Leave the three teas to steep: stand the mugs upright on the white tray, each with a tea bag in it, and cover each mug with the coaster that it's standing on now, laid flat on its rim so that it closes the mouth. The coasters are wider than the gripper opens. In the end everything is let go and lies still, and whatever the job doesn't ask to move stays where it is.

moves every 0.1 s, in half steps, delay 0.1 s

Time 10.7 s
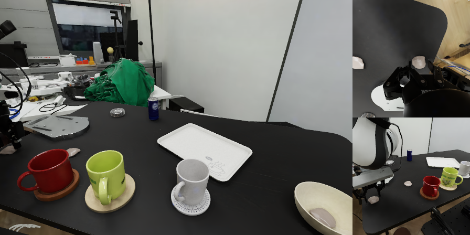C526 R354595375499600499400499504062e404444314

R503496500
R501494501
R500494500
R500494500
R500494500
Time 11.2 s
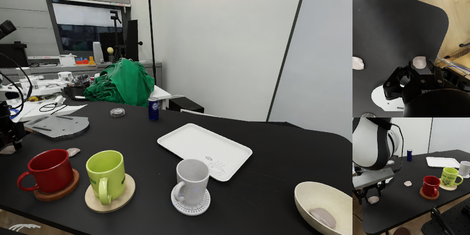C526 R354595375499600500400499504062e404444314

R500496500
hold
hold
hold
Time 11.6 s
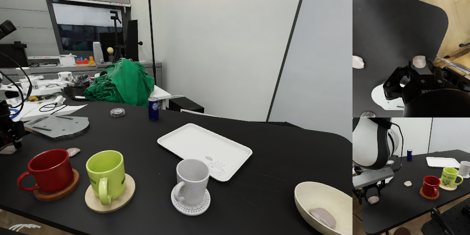C526 R355595375499600500400499504062e404444314

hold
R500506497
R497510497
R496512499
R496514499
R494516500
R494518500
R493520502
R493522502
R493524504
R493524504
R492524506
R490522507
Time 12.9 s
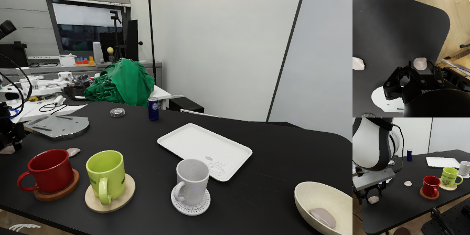C526 R355596374500600499400500503062e404444314

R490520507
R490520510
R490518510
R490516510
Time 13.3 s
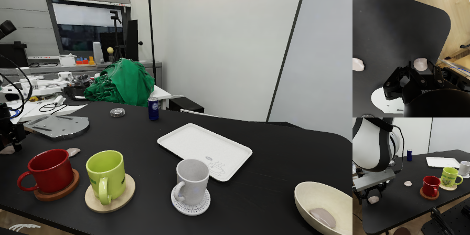C526 R355597373500600499400500503062e403445315

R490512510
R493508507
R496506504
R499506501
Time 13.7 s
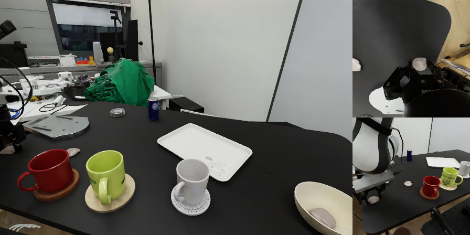C526 R354598375500600500400500504062e402446315

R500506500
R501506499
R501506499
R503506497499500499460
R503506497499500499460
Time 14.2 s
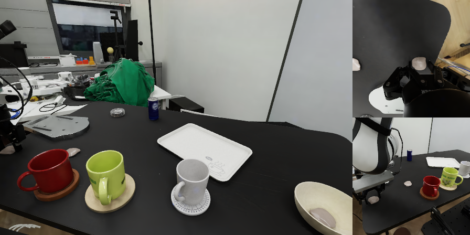C526 R354598375500600500400500504061e402446315

R501506496499500499460
R500500500500500500500
R500500500500500500504
hold
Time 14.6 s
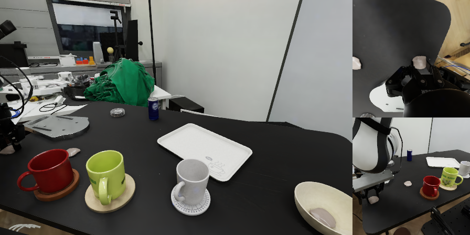C526 R354597376500600501400500504047e402446315

hold
hold
hold
R501498499500500500460
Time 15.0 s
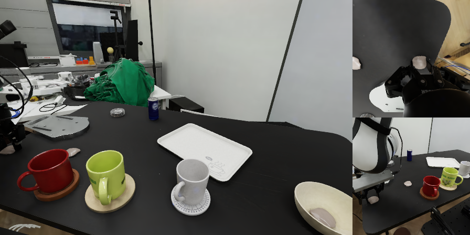C526 R354597376500600501400500504051e402446315

R501498499500500500460
R501498499500500500460
R501496496500500500460
R501496496500500500460
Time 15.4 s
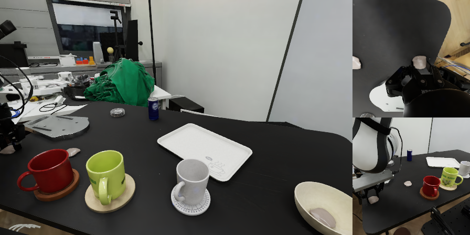C526 R354597376500600501400500504047e402446315

R501496496500500500460
R501496496
R501496496
R501496496
R501496496
R501496496
R501496496
R501496496
R501496496
R501496496
R501496496
R501496496
R501496496
R507472498500504500490
R514448500500508500490
R543440505500512500490
R569434508500516500490
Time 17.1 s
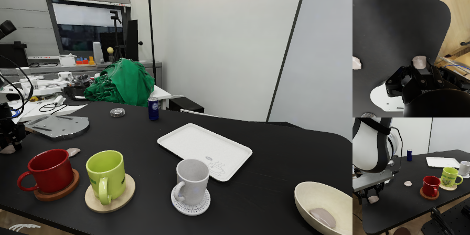C526 R354597377500600502400500506047e403446315

R595434505497518500490
R585444495494516500490
R587450490496512501490
R589456488496510501490
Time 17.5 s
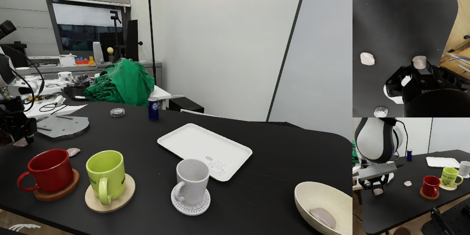C526 R364592382500600503401500514047e407442314

R597458488496508501490
R580460488496504501490
R582460493497504503490
R583462494497506506490
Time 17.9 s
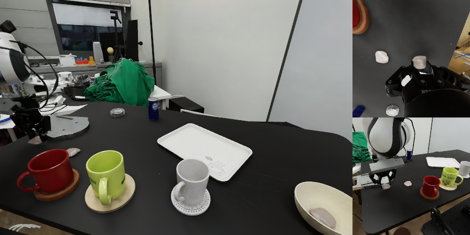C526 R377591383502600502402501519047e412439314

R593462495497508506490
R576464493499506504490
R581464494499506504490
R581464494499506504490
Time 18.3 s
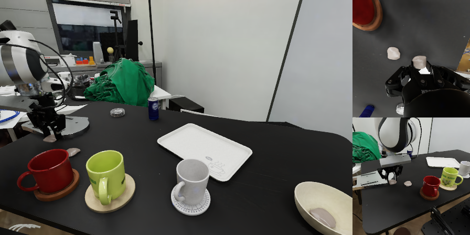C526 R389590385502600501403501524047e418438315

R588462495499508504490
R573464493499506504490
R578464494499506504490
R579464493499508504490
